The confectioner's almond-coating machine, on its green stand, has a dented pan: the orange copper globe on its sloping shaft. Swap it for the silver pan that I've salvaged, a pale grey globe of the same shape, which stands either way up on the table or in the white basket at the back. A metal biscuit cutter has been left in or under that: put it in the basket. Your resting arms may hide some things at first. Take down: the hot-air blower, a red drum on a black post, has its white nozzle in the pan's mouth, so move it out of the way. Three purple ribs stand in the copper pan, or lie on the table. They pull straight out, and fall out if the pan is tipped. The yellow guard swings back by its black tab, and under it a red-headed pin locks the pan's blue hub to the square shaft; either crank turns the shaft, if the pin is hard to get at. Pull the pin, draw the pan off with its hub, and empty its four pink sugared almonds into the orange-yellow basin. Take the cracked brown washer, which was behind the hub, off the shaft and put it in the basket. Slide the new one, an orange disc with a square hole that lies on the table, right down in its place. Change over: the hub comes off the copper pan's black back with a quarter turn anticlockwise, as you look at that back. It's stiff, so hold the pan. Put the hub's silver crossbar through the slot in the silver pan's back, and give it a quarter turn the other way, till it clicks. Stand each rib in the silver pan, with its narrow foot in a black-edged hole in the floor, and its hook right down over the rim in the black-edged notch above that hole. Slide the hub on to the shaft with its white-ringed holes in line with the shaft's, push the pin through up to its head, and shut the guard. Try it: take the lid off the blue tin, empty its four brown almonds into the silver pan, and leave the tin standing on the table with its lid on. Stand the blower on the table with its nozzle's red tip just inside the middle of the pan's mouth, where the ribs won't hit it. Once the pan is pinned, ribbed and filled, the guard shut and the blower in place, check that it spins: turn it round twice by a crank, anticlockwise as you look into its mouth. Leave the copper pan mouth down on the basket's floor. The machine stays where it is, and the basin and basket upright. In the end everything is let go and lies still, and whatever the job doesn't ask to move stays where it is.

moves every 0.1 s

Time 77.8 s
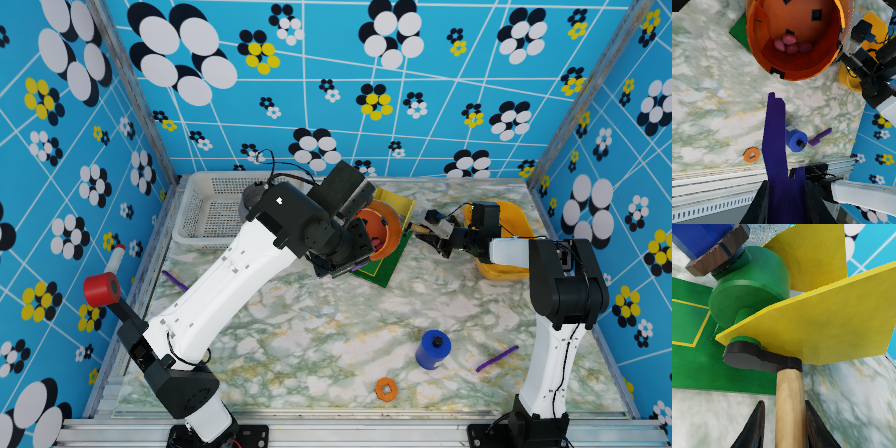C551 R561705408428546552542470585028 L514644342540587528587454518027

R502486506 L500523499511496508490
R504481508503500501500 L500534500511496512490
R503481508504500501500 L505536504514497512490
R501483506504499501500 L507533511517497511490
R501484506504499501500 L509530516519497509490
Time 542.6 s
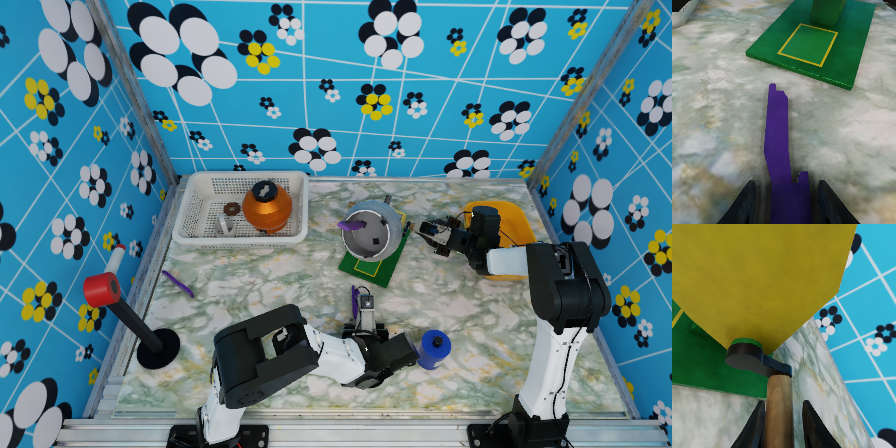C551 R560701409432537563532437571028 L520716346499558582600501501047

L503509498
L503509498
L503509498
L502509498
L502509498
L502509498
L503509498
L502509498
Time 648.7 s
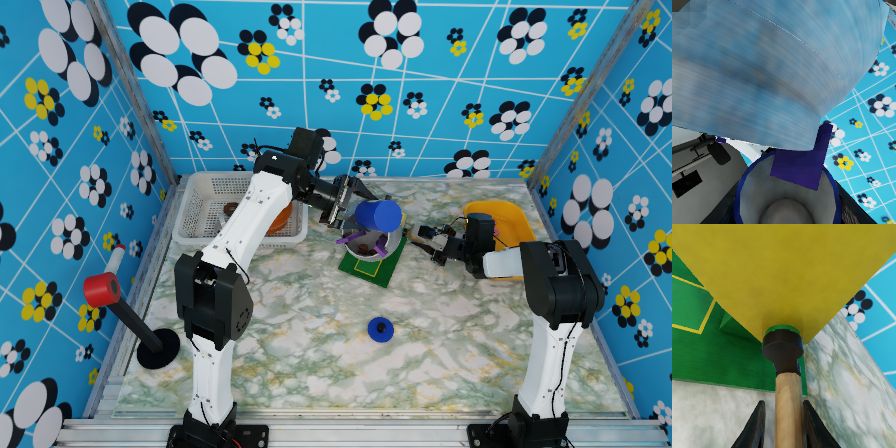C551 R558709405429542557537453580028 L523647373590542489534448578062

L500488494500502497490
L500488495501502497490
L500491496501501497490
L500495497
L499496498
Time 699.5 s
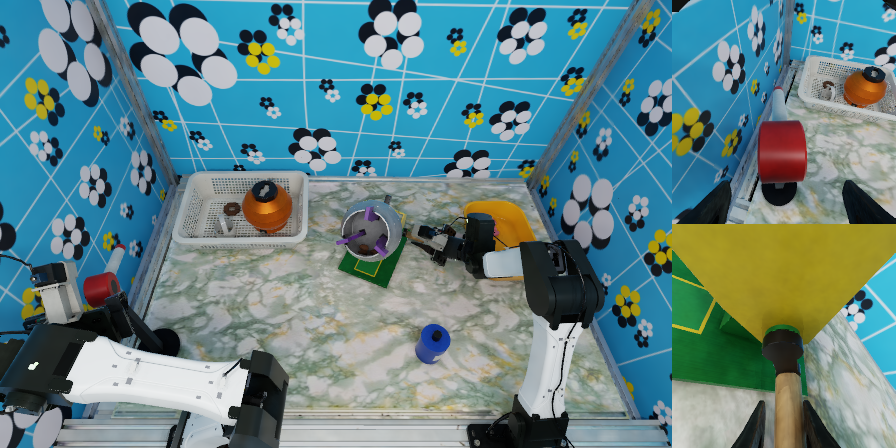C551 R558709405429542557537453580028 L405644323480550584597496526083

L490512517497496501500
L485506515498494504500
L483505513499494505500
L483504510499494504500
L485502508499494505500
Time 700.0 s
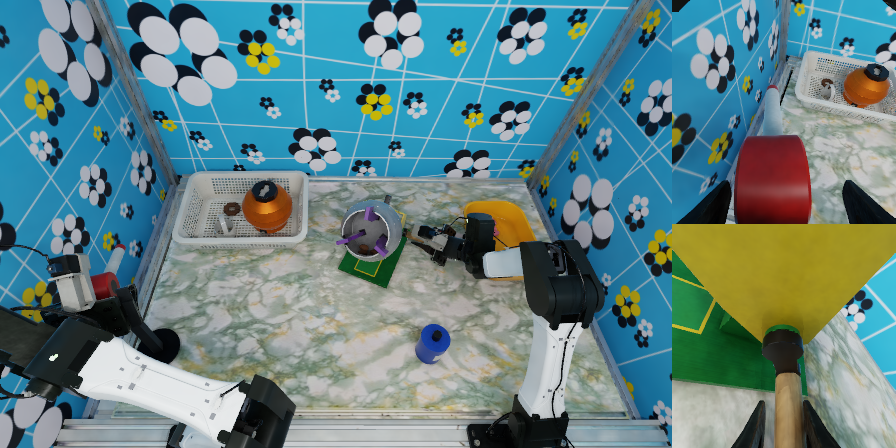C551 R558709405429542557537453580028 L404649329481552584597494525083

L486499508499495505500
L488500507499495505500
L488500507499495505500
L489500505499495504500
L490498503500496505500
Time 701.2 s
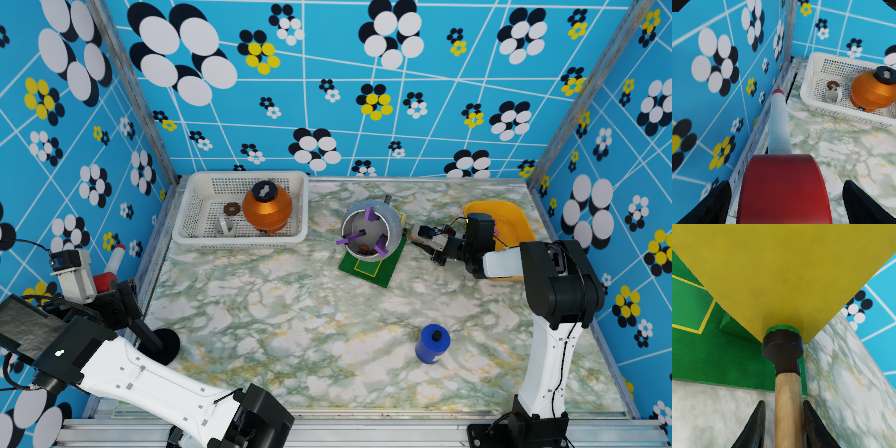C551 R558709405429542557537453580028 L401651332479552583596495528083

L495490501501499505500
L495490501500499505500
L495490501500499505500
L495490501501499505500
L495490500501499505500
L495490501501499505500
L495490501500499505500
L495490501501499505500
L495490501501499505500
L495490501501499505500
L495490501501499505500
L495490501500499505500
L495491500500499505500
L496492500500499504500
L496495500500499503500
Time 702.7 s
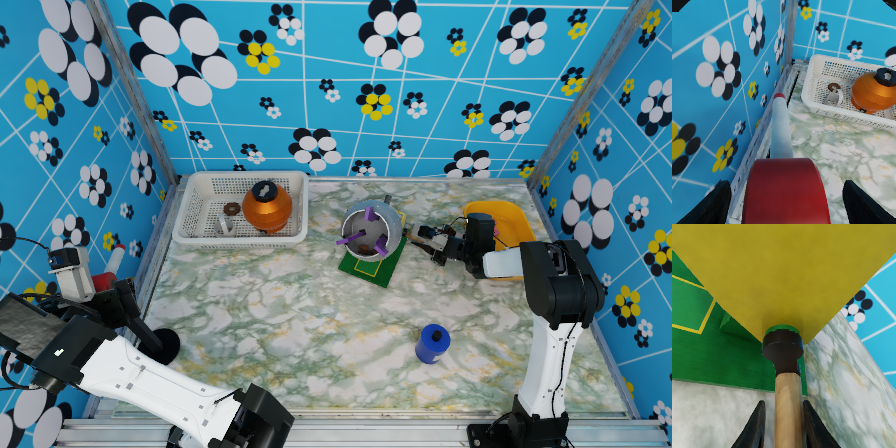C551 R558709405429542557537453580028 L401650333478551583596496528083

L496496500500499503500
L496496500500499503500
L497496500500499503500
L497496500500499503500
L497496500500499503500
L497497500500499503500
L497497500
L497497500
L498497499
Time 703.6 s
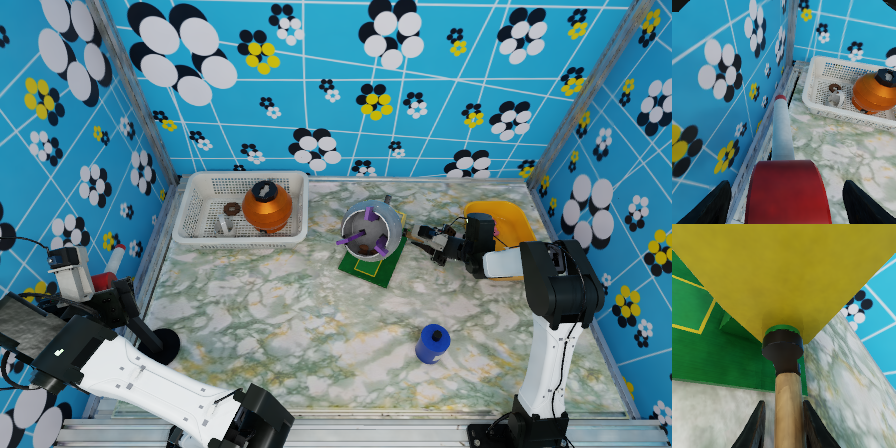C551 R558709405429542557537453580028 L401649333478550584596497527083

L498498499
L497501499498497503460
L496504498497496503460
L496488500499497505460
L497473502501499506460
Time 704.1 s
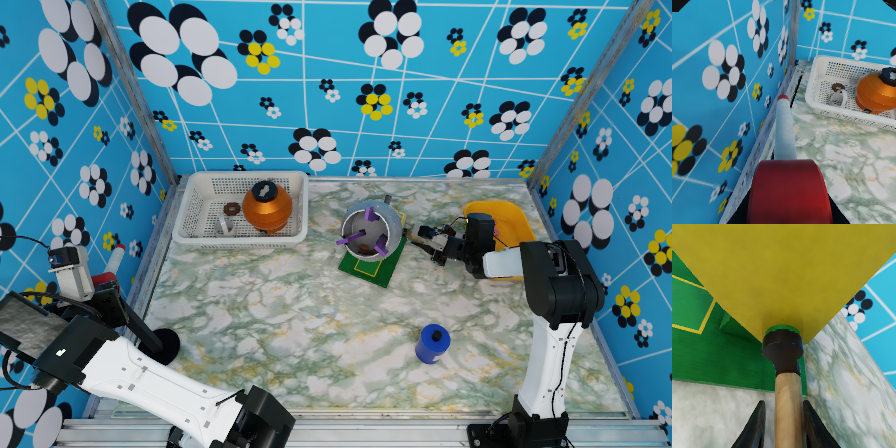C551 R558709405429542557537453580028 L400649332476551583596499529038

L497460503503500508462
L496447504506501512462
L507442505507502514462
L516443506507503513490
L530454507505505510490
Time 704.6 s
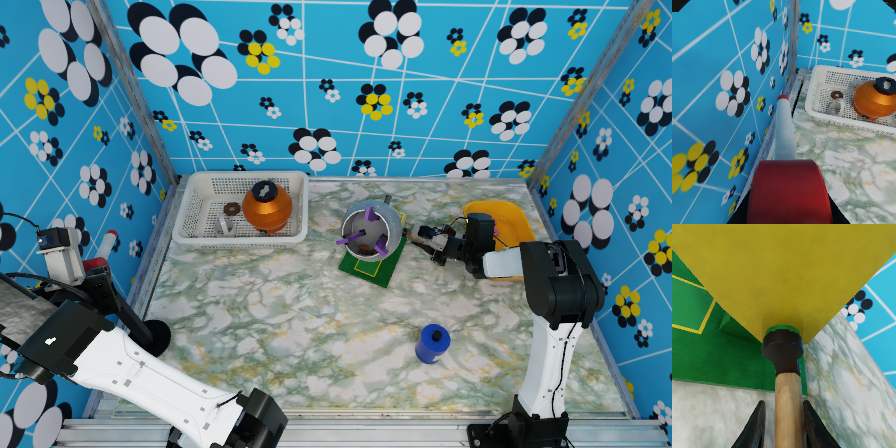C551 R558709405429542557537453580028 L402637334475549583596504527038

L540462506505506507490
L532471503504504506490
L532473501505503506490
L532474501505503507490
L524474501506502509490
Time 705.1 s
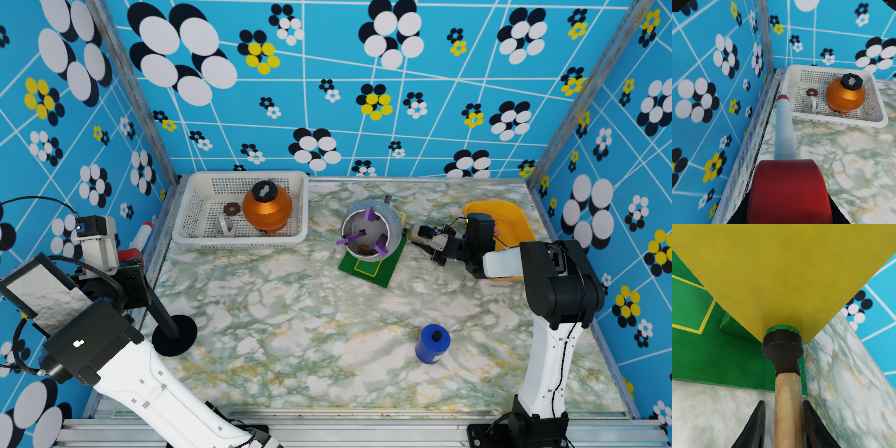C551 R558709405429542557537453580028 L418634335484551585599502517038

L528472501508503508490
L530471501508503507490
L522472502508502508490
L525472500510502506490
L525470499511501505490
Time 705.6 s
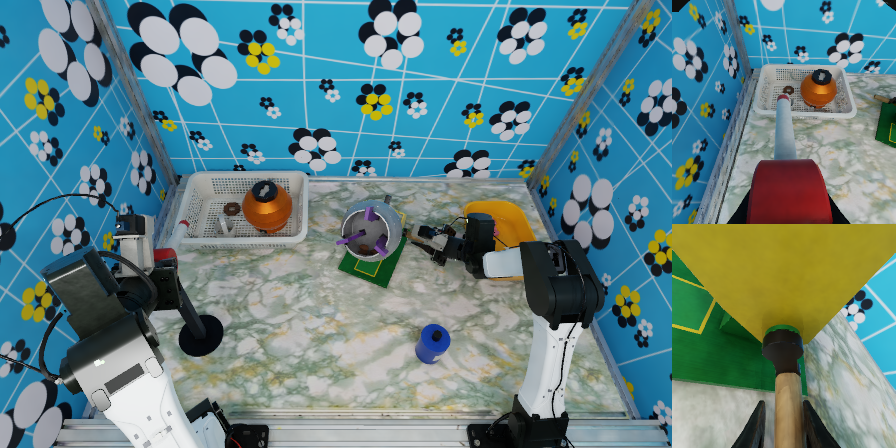C551 R558709405429542557537453580028 L432633335493552585600502506038

L519470500511501506490
L521468501513501503490
L521465502515500501490
L516465504515500502490
L517469503514499498490
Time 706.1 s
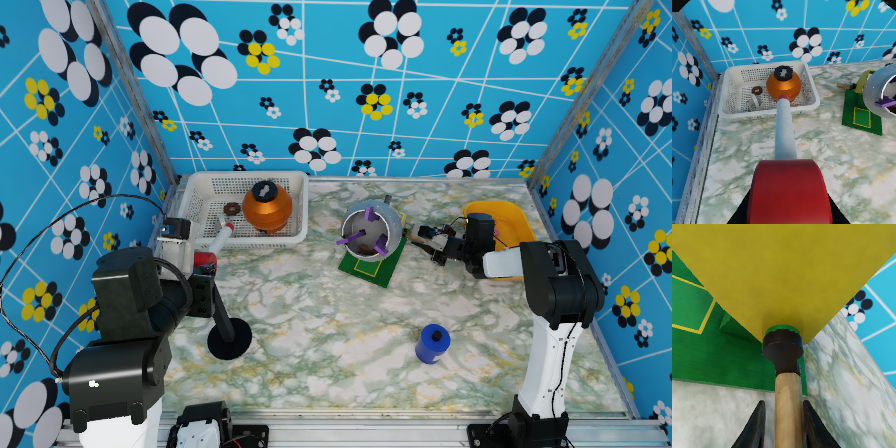C551 R558709405429542557537453580028 L448633333508552585599501490038

L516474503513498497490
L515475504512498498490
L518476504512498495490
L520477505511497493490
L515477506512496495490
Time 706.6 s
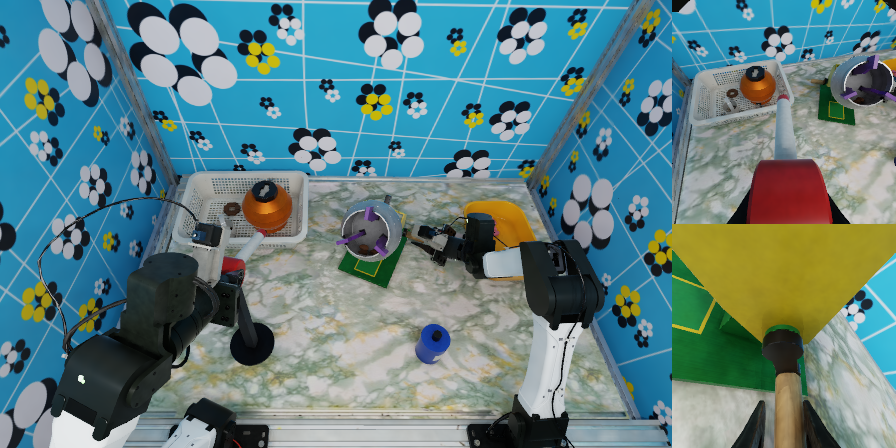C551 R558709405429542557537453580028 L462633330522552582597500474038

L518478507511496493490
L520479507510495492490
L516479508511494493490
L521479507510494491490
L523479506510494490490
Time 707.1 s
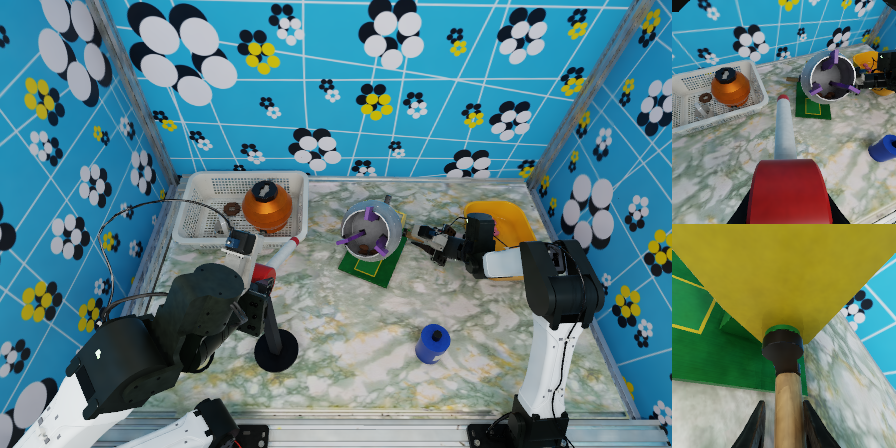C551 R558709405429542557537453580028 L474634327531553579593499464038

L517478507511493491490
L522477507510494490490
L525476507511493488490
L522474508512493489490
L528474508511494487490
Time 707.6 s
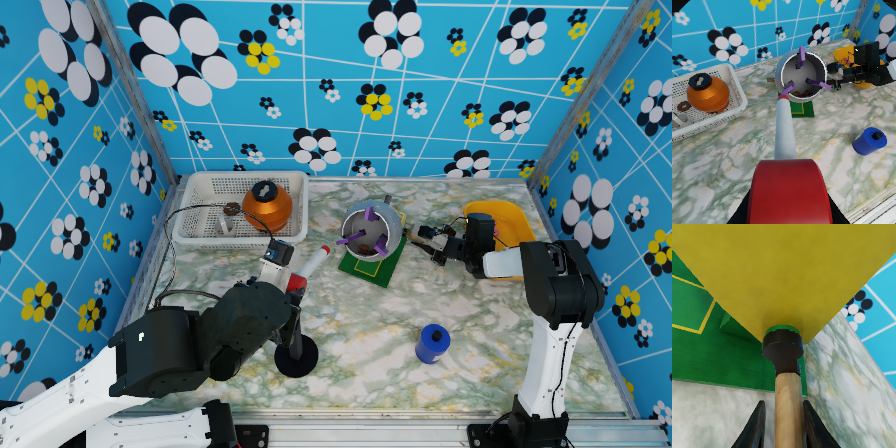C551 R558709405429542557537453580028 L486636325537553577590500457038

L531475509511494486490
L524475510511493488490
L522478514510493488490
L519479520510492488490
L515480525510492489490
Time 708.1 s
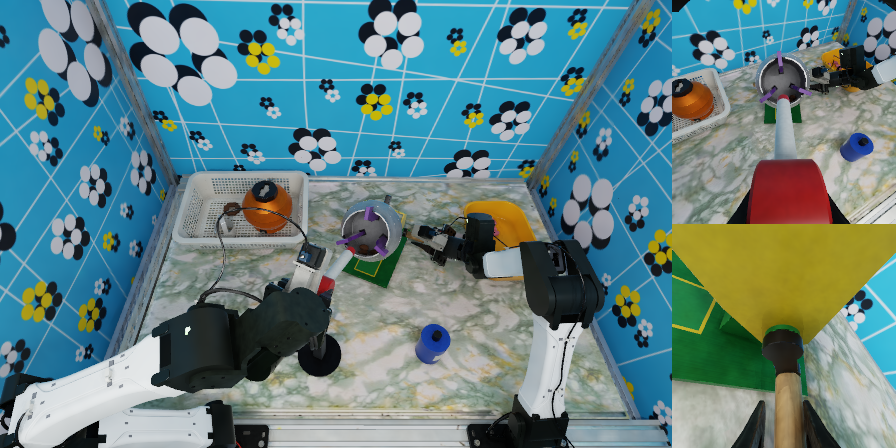C551 R558709405429542557537453580028 L497638326539551577589500455038

L512480528510492489490
L509481526509494491490
L509483523508496492490
L510486519507498493490
L509488517507498493490
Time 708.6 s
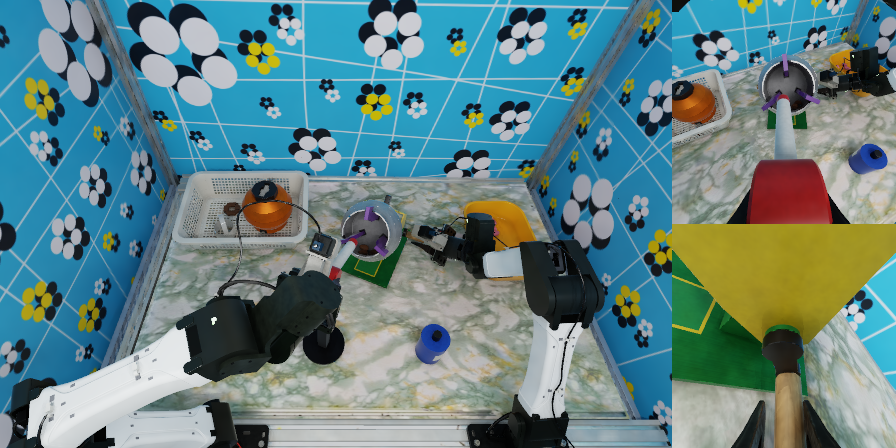C551 R558709405429542557537453580028 L500641332536552578591501458038

L506489512506498495490
L503488509506498496490
L502484508506497495490
L500484508506497495490
L499487508506496496490
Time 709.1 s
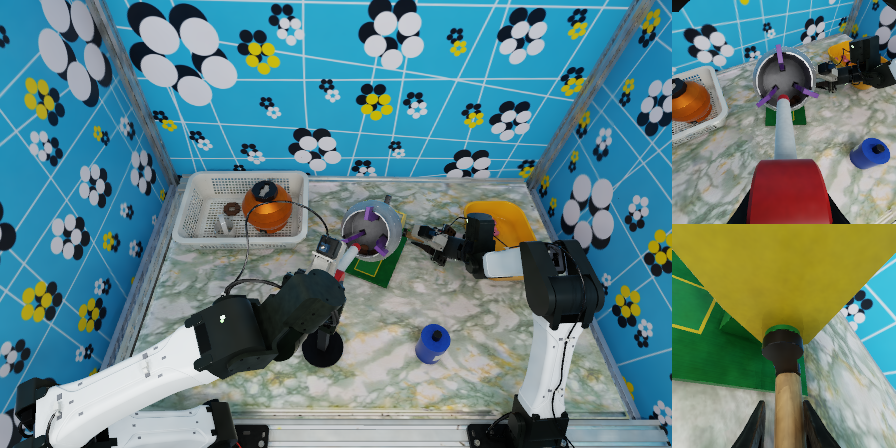C551 R558709405429542557537453580028 L501644333536554576589503455038

L498489507505496497490
L497491506505496498490
L497489507505496497490
L498487507506496496490
L499485507506496495490
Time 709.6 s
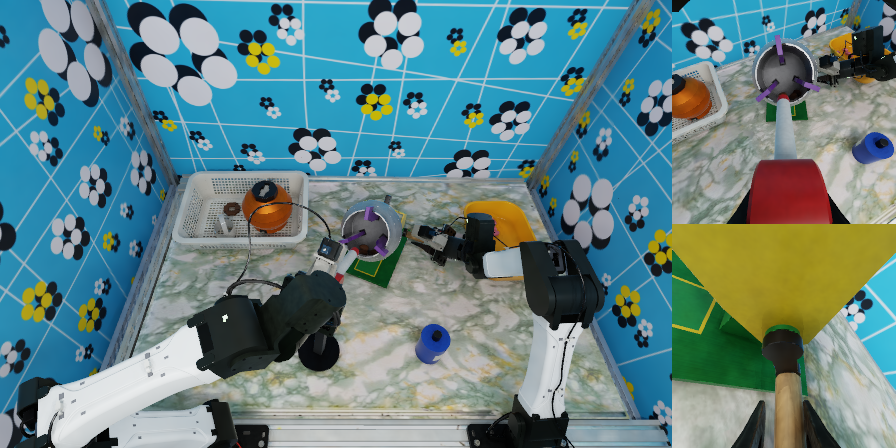C551 R558709405429542557537453580028 L501646332535556575589504455038

L499483508507496495490
L501481508506497494490
L502478508505498493490
L502478508506498493490
L502477508506497493490
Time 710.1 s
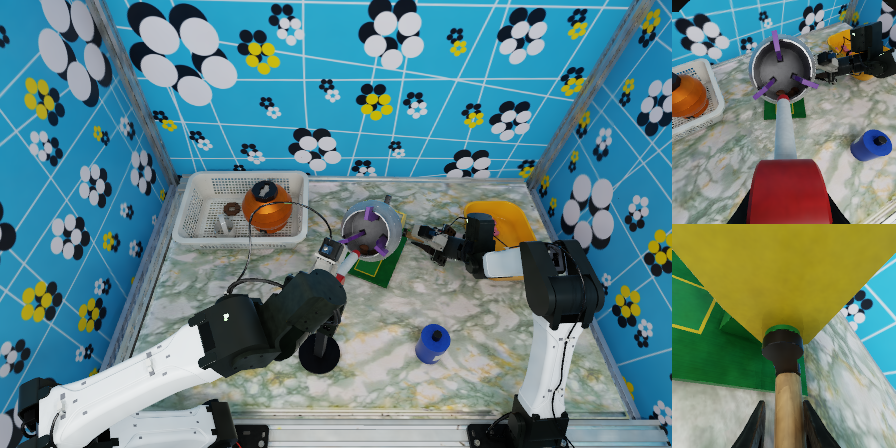C551 R558709405429542557537453580028 L501647332536558573589503454038

L501475508507497493490
L500475509508496492490
L500474509508496492490
L499474509508496492490
L499474509508496492490
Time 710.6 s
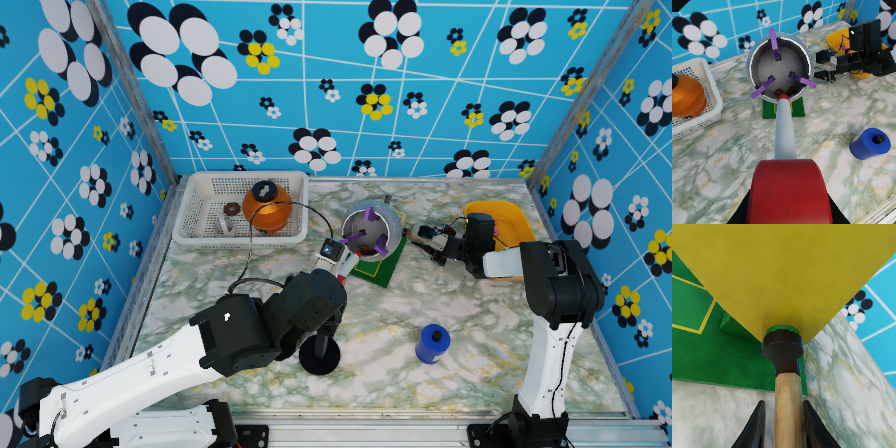C551 R558709405429542557537453580028 L501647332536558573588503453038

L499474509508495492490
L500474509508495492490
L499474509508495492490
L499474509508495492490
L500474509508495492490
L500474509508495492490
L499474509508495492490
L499474509508495492490
L500474509508495492490
L499474509508495492490
L499474509508495492490
L499474509508495492490
L500474509508495492490
L500474509508495492490
L499474509508496492490
L500474509508496492490
L500474509508496492490
L500474508508496492490
L500474508508496492490
L500474508508496492490
L500474508508496492490
L500474508508496492490
L500475508508496493490
L499479506506497494490
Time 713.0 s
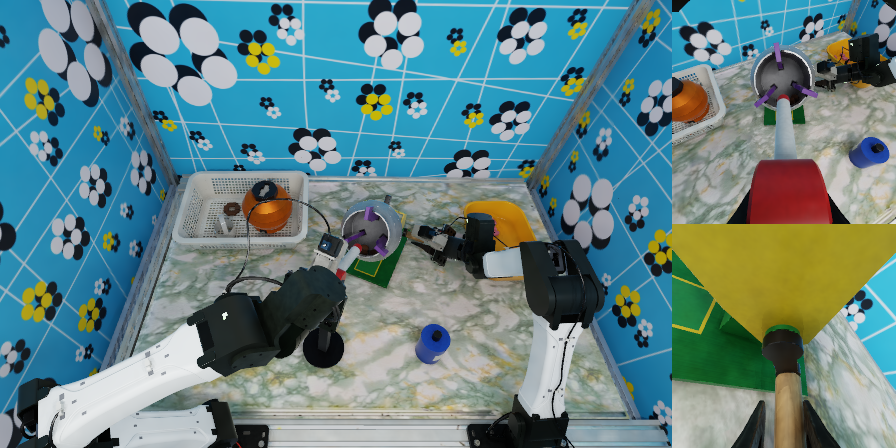C551 R558709405429542557537453580028 L502645333537555575589502455038

L499486504504498496490
L499493502502499498490
L499496501
L499496501
L500502505502498500490
L501508508502497501490
L503509511501498500490
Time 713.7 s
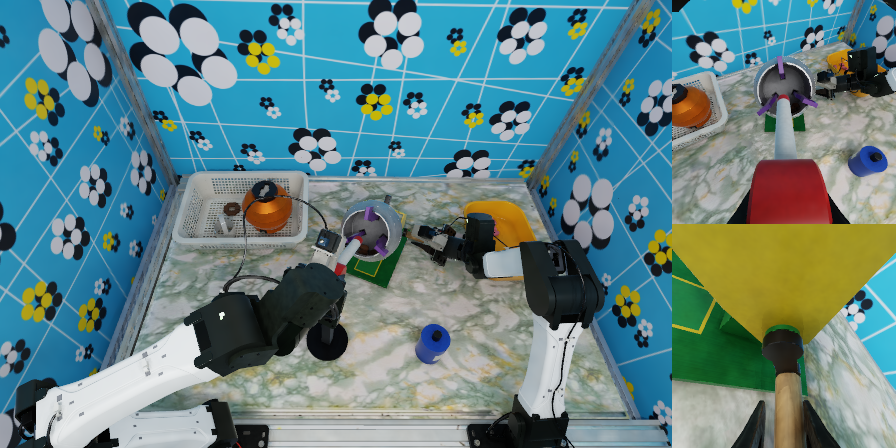C551 R558709405429542557537453580028 L502642335537551578590501456038

L505512512
L507513512500500500490
L510514510
L511514510499503500490
L512514509499504499490
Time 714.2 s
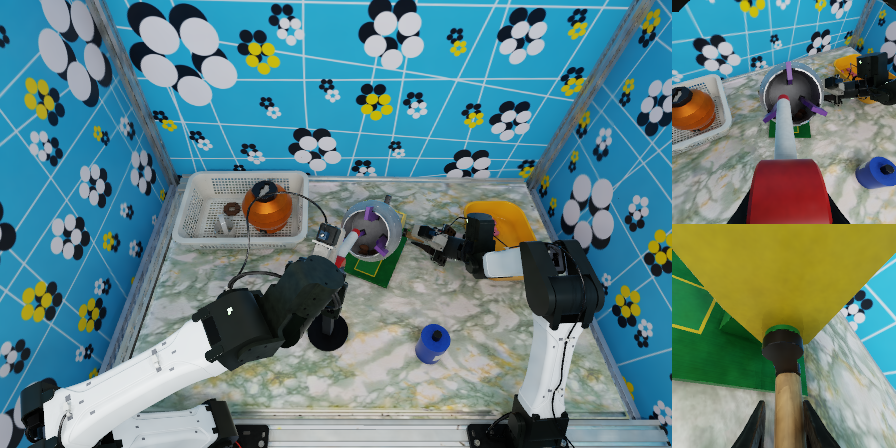C551 R558709405429542557537453580028 L502643339535550580591501459038

L513513509499504499490
L513513509499504499490
L514512509498504499490
L513512509498504498490
L513513509499504498490
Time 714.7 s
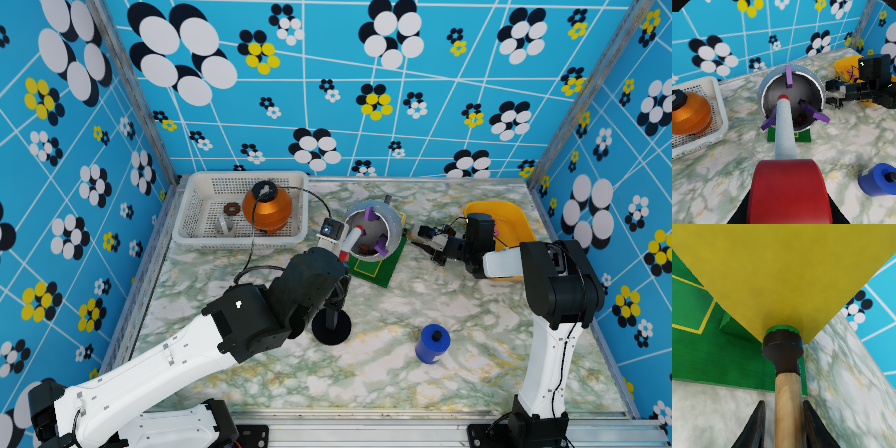C551 R558709405429542557537453580028 L503645343536549579591501459038

L513512509499504498490
L513512509499504498490
L513511510499504498490
L512510506499504498490
L511509503499504499490
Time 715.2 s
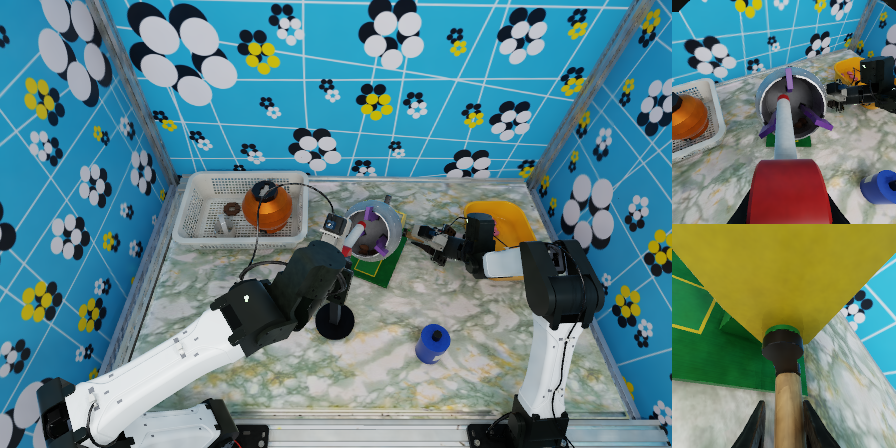C551 R558709405429542557537453580028 L505646347537549579591500458038

L509509500499503498490
L507510499499503498490
L507512499499503498490
L506512499499503498490
L506511499499503498490
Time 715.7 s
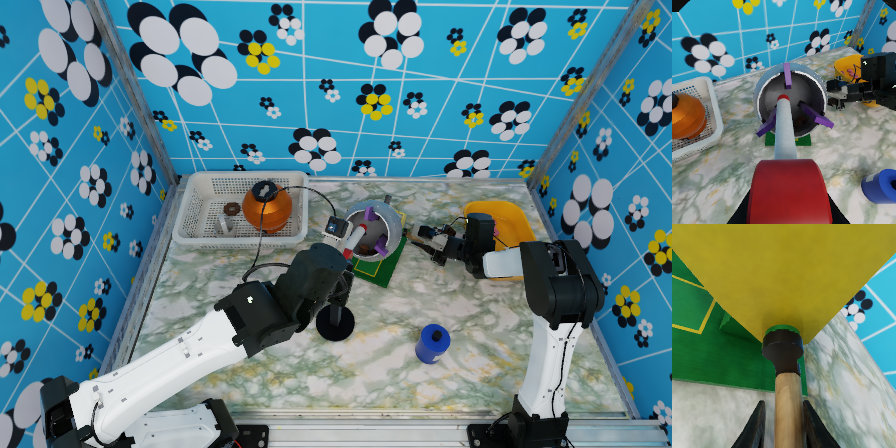C551 R558709405429542557537453580028 L506649347537549579591501457038

L506510499500503498490
L504520496496503502490
L500531493493503506490
L497540490490503509490
L495548488488504512490
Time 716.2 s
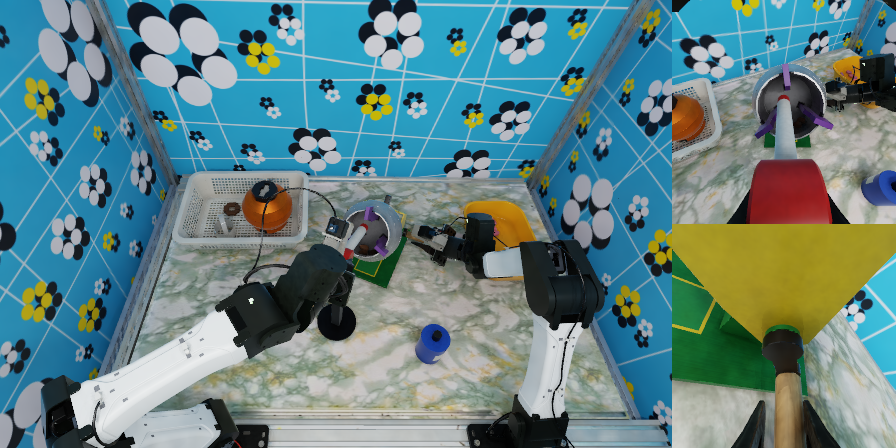C551 R558709405429542557537453580028 L506649347537548579590500457038

L495547488488504512490
L496547488487504512490
L496547488487504512532
L496547488487504512532
L496547488487504512528
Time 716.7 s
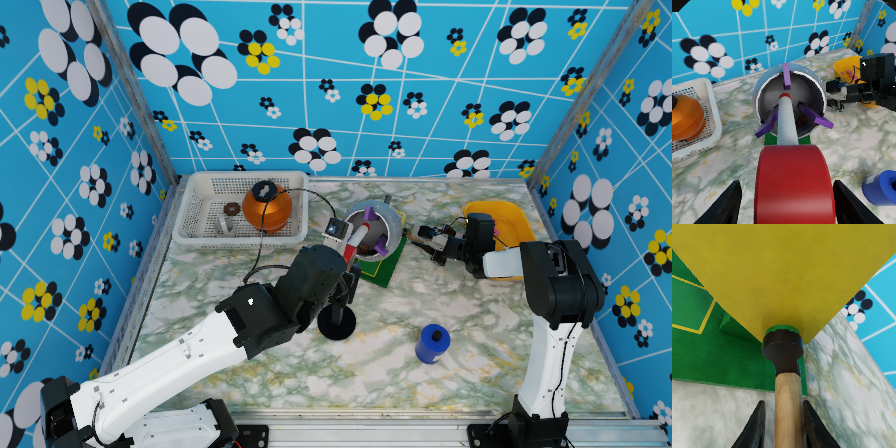C551 R558709405429542557537453580028 L506649347537548579590500457068

L496546488488504512500
L496545488488504512500
L496540490489503511500
L497531491490503509500
L500509497497501502500
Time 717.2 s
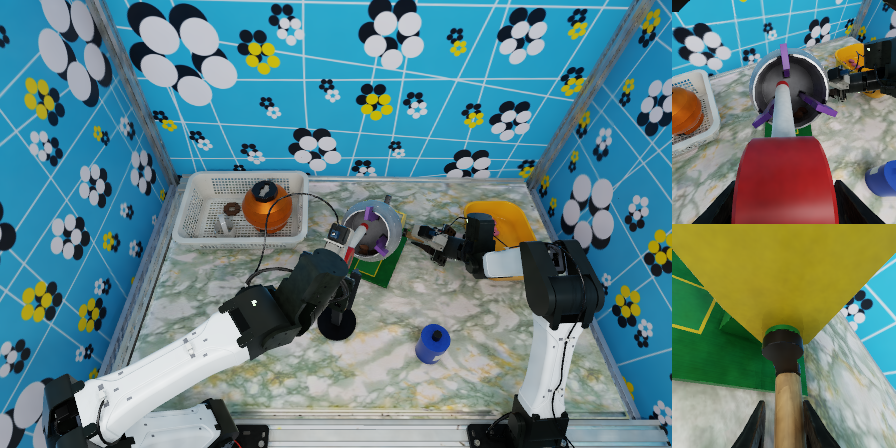C551 R558709405429542557537453580028 L506653346536552577590502456069

L503487502503499495500
L503485503503499495500
L502487502502499496500
L500496499
L498504498
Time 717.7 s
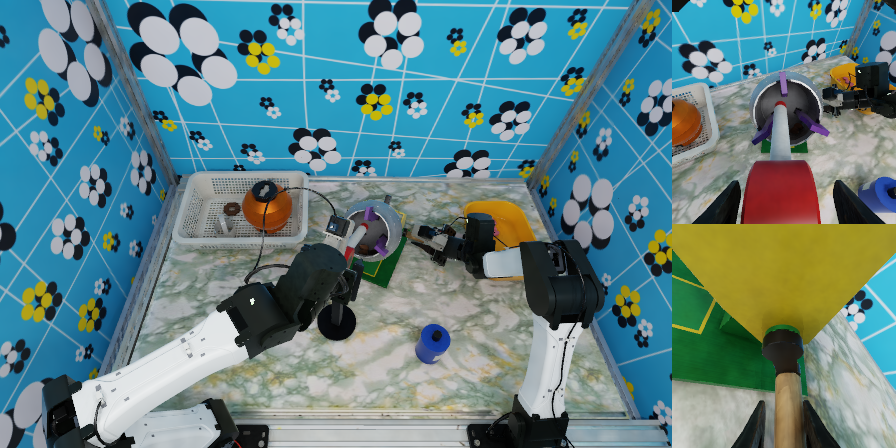C551 R558709405429542557537453580028 L507647348539545580590498457069

L498508497497501502500
L499508496497502502500
L499508496496502503500
L498509496496502503500
L498509496496502503500
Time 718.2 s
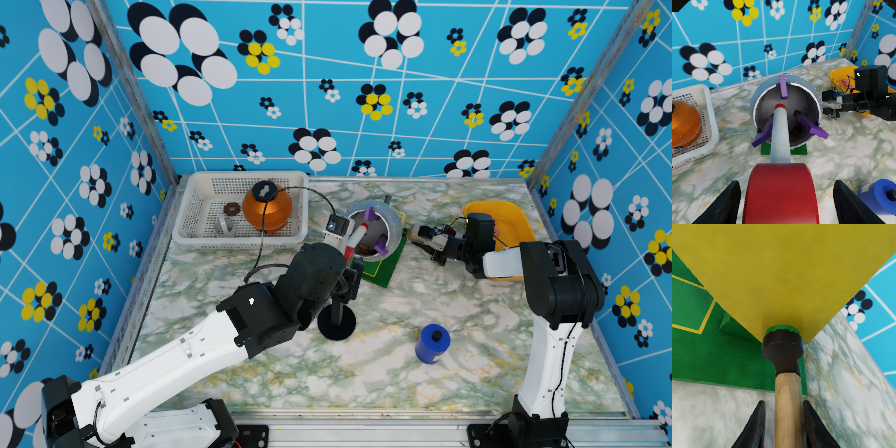C551 R558709405429542557537453580028 L507647348539545580590498457069

L498511495496502503500
L499511495496503503500
L499511495496503503500
L499511495496503503500
L499511495496502503500
L499512495496502503500
L499512495496502504500
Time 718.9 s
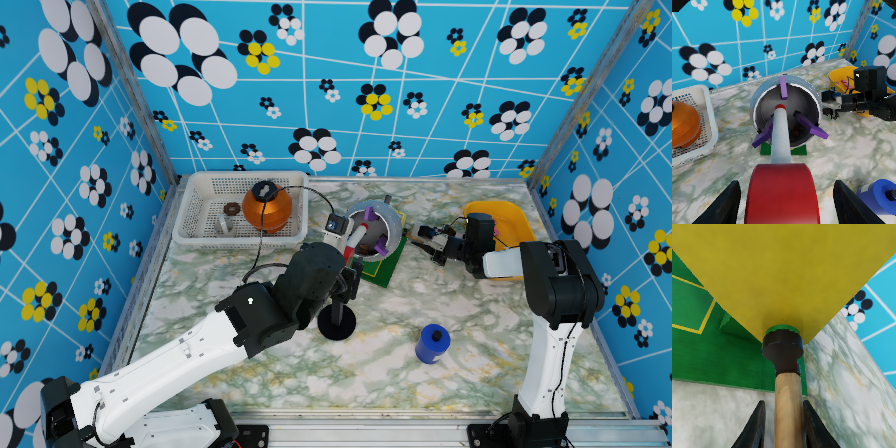C551 R558709405429542557537453580028 L507646348540544580590497457069

L499512495496502504500
L499512495496502504500
L499511495496502504500
L499512495496502504500
L499510496496502503500
L499509497497501503500
L499509497497501503500
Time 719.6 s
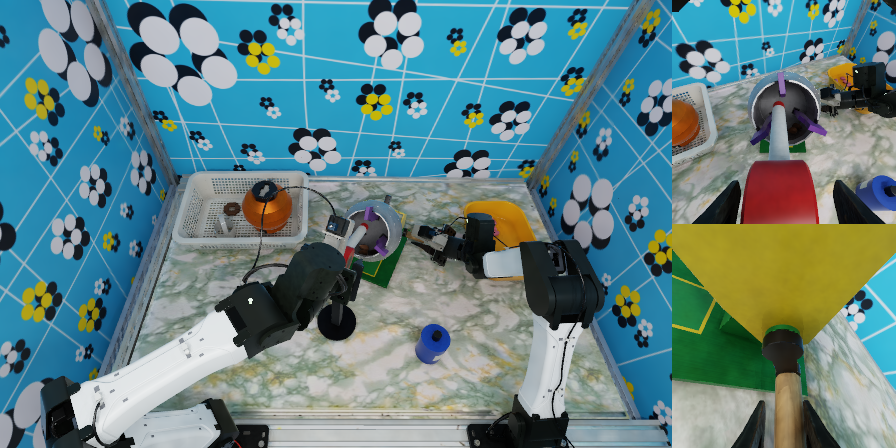C551 R558709405429542557537453580028 L507647348540546579590498456069

L498508497497501503500
L498508497497501503500
L498508497497501503500
L498508498498501503500
L499507498498501502500
L499507498
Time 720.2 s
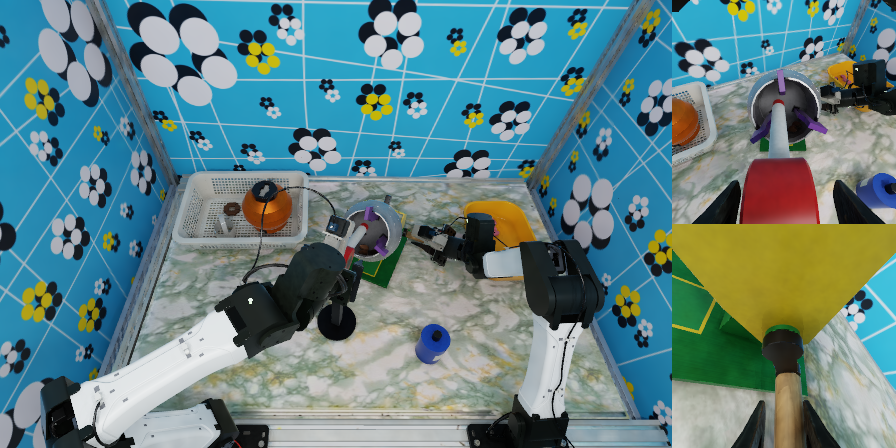C551 R558709405429542557537453580028 L507648348540546579589498455069

L499506498
L498506498
L495509500497498505486
L491512501495495507486
L492511502495495507492
L494510502496496506500
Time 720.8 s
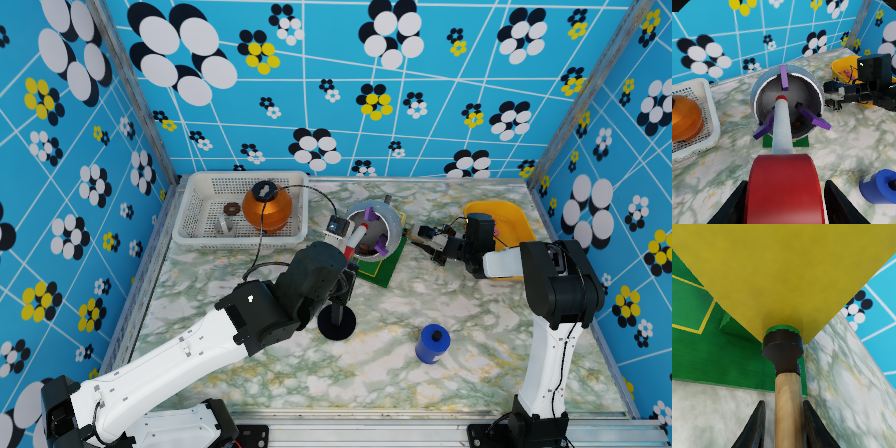C551 R558709405429542557537453580028 L506648347538549578590500456056

L497504502499498502500
L499497503500499500500
L500496503
L500497502
L500500501500500500460
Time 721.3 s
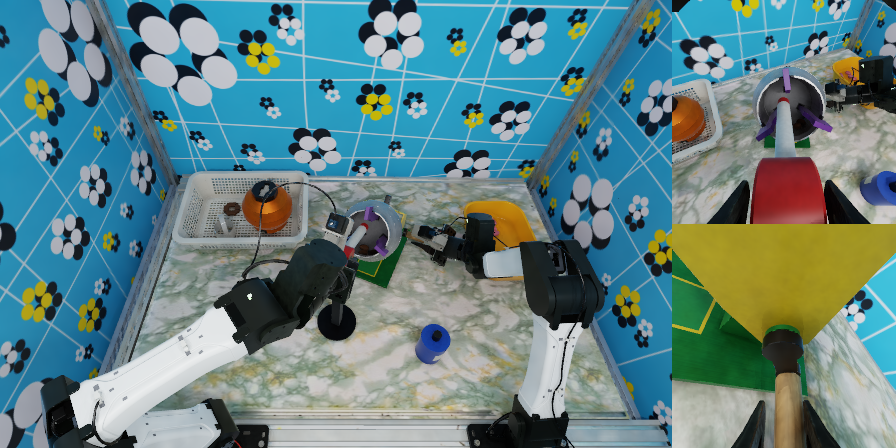C551 R558709405429542557537453580028 L506647348538549579590500457056

L500502501500500500460
L500502501500500500463
L500502501500500500462
L500502501500500500462
L499508500499500502490
L499514499498501503490
L498517499497502504490
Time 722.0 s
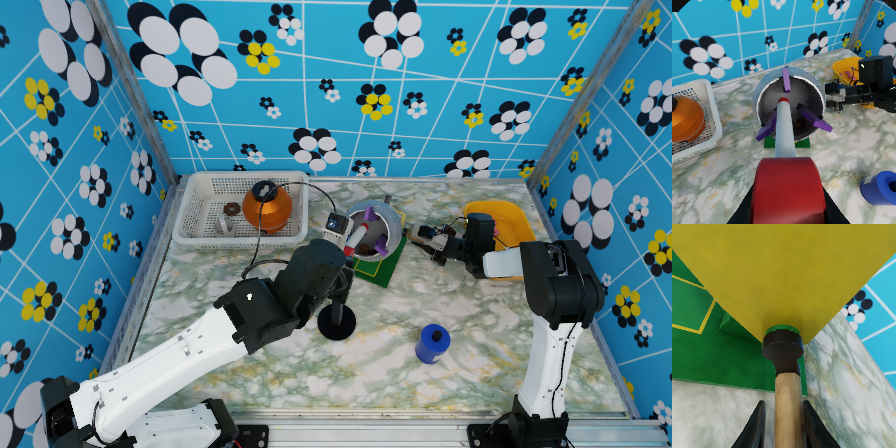C551 R558709405429542557537453580028 L506647348538549578590500456038

L498517499497501504490
L499517499497502504490
L499517499497503504490
L499517499497503504490
L499517499497503504490
